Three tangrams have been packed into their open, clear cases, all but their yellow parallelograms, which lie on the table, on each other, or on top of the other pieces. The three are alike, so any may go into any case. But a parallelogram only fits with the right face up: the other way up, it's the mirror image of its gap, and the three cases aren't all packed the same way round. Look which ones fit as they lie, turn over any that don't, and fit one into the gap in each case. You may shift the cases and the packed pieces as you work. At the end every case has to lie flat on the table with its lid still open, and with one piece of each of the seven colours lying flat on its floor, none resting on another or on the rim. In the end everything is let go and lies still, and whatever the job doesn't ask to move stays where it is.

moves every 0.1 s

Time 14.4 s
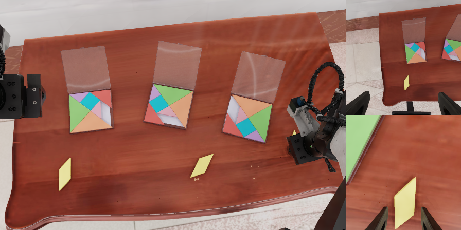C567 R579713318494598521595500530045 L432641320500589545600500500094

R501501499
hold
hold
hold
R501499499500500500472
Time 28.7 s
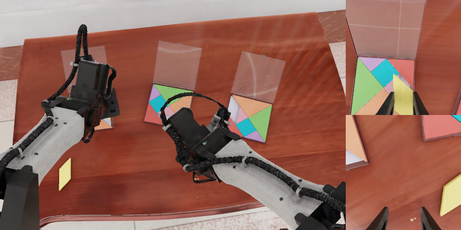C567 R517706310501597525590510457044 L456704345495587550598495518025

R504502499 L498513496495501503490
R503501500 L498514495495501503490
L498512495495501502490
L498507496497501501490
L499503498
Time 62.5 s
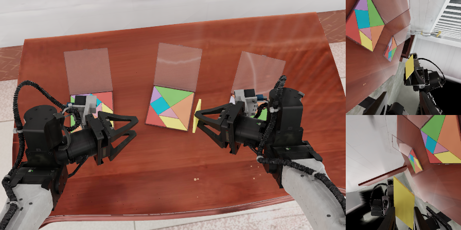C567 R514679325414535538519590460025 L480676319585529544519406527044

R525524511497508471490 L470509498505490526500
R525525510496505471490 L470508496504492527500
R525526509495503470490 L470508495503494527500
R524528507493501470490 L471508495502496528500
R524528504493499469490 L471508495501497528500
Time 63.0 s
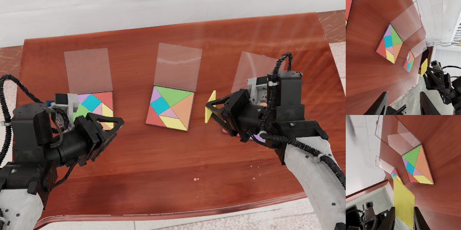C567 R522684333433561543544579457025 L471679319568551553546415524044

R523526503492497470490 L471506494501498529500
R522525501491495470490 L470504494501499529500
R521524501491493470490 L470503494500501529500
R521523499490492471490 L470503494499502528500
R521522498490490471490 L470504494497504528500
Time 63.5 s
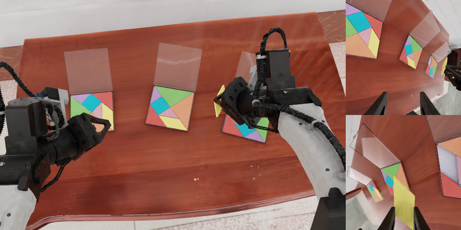C567 R528689339455582535569557456025 L462679318548570553573435521044

R523521497489490471490 L471506494495505528500
R523520496488488472490 L471507493493506527500
R523519496487488472490 L472505492493507527500
R522518495486487473490 L472505492492508526500
R522518493485486473490 L473504492492509526500
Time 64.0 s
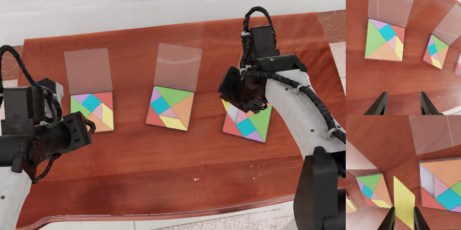C567 R533694344477595523587530462025 L452681318526585545591463517044

R522519490484486475490 L474504492491510525500
R522519488483486477490 L475504492490511524500
R518516484485490483490 L482502493492508517500
R514515482487493487490 L485501493493507514500
R511514480488495490490 L488500492494506511500
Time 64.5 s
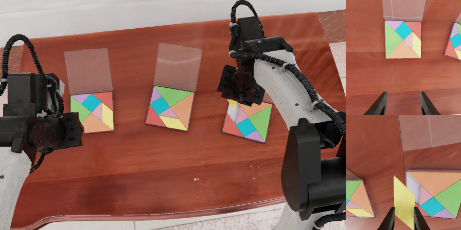C567 R538699346493599512595510471025 L446682317510593535599486508044

R509514483488496492490 L489499494495505510500
R508515484489496493490 L490499494495505509500
R508513484490497493490 L492499495496504508500
R507512484490497494490 L492499495496503507500
R507512483490498495490 L493499496496503507500
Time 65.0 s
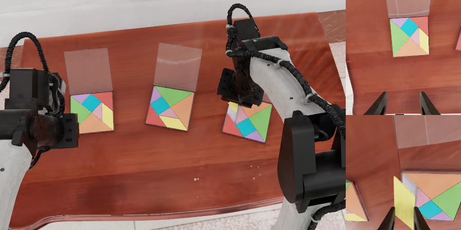C567 R538703345496600507596506472025 L443682317503595531600496502044

R506512483490498495490 L493498496496502506500
R506509484491498495490 L495498496497501504500
R506506484491498495490 L496498496498500502500
R506505484492498496490 L497498496
R505504485492498496490 L498498497
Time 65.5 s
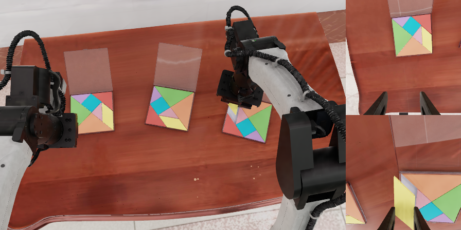C567 R539704345497600505596504472025 L442682317501596529600499500044

R505504484492498496490 L498498497
R504504486493498496490 L498498497
R503503489495499497490 L498499497
R503501493497500499490 L498499498
R502500497
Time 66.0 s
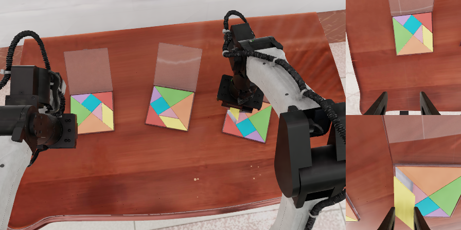C567 R539705341500600499597500474025 L442682316500596528600500500044

hold
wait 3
R502502501
R502503502500501500490
R502506502499501500490
R502509502
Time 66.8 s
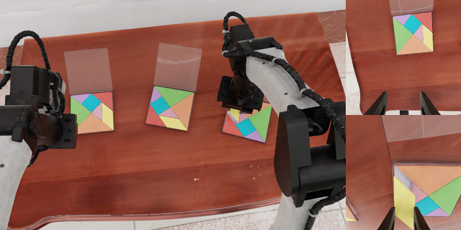C567 R540706341500600497597499474025 L441682316500596528600500500044

R501508502
R501506503500500500490
R501507503500500500490
R502507503
R501505503
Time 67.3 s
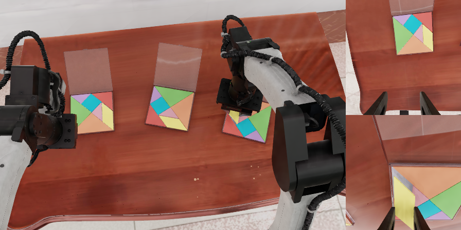C567 R540709340501600494597498475025 L441682316500596528600500500044

R501503504
R501502504
R501502504
R501502504
R501502504
R501502503
R501502501
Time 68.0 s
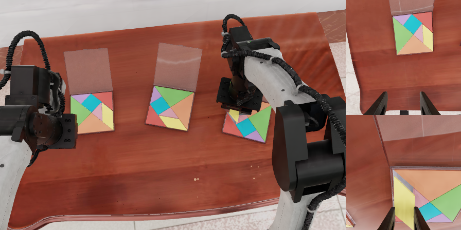C567 R540709341501600496597498474025 L441682316500596528600500500044

R501502500
R501502498
R501502498
R501502497
R501502497
R500502497
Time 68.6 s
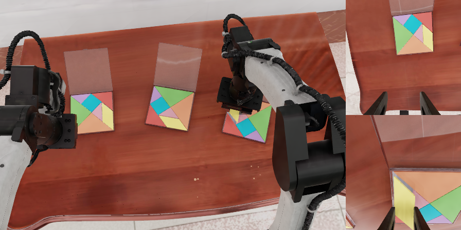C567 R540709342501600496597499474025 L441682316500596528600500500044

R500501498
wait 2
R500500500
R500500501
R500500503
R499500505501500500490
R499499507502500501490
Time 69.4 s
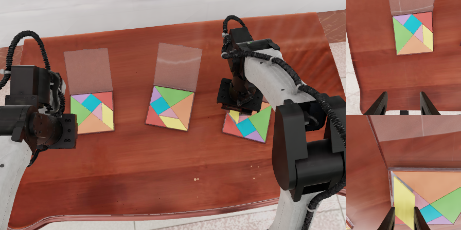C567 R540710341501600496597498474025 L441682316500596528600500500044

R499499509503500501490
R498500510503500501490
R498500510504501501490
R498500510504501501490
R498499509503501501490
R499499507
R499499505
R499499505
R499499505
R499499505
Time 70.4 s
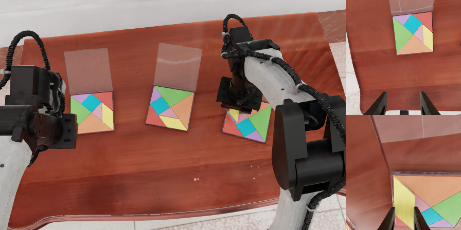C567 R540710343500600498597499474025 L441682316500596528600500500044

R499499505
R499499503
R499499501
hold
hold
R499498500501500500514
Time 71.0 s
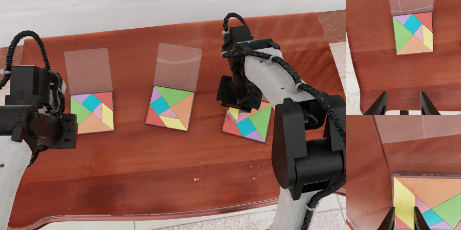C567 R540710344500600498597499474027 L441682316500596528600500500044

R499499500501500500510
R500499500500500500507
hold
R500499498
R500499498
R500499498
R500494499501500500500
R500490500502500501500
R499478502505500501500
R499466505508500502500
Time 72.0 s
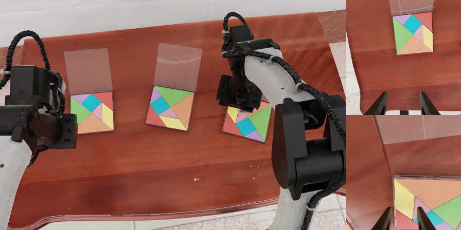C567 R540710344500600500597500474035 L441682316500596528600500500044

R498453506510500502510
R498443506511500502510
R499447503509500502505
R500458498505500501500
R501473494
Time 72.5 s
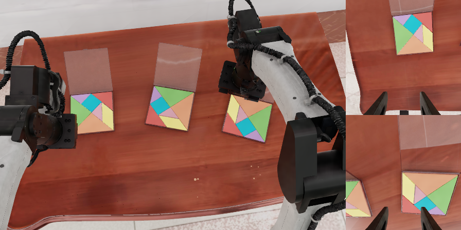C567 R539696348498600509596504474045 L441682316500596528600500500044

R501482493
R501485494
R500485496
R500485497
R500485498503499501500
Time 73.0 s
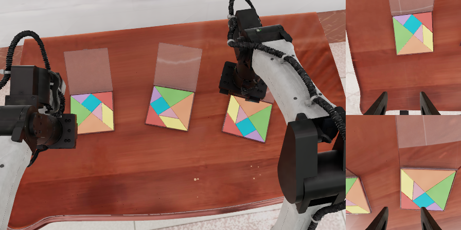C567 R539695346499600507596503474045 L441682316500596528600500500044

R500486499503499501500
R500489500
R500495500
hold
hold
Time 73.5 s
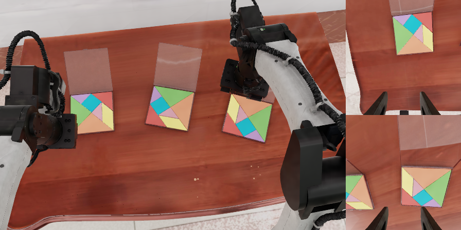C567 R539692346498599510596504474045 L441682316500596528600500500044

hold
hold
hold
hold
hold
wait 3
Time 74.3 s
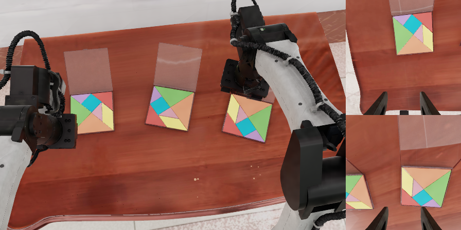C567 R539692346498599510597504474045 L441682316500596528600500500044

hold
hold
hold
hold
hold
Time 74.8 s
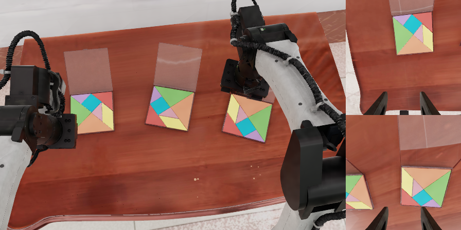C567 R540692346498599510597504474045 L441682316500596528600500500044

hold
hold
hold
hold
hold
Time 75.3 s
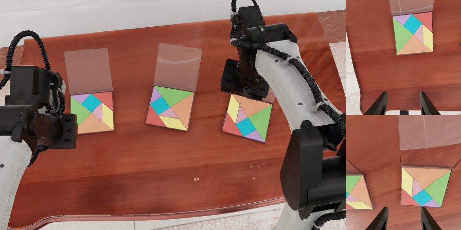C567 R540692346498599510597504474045 L441682316500596528600500500044

done
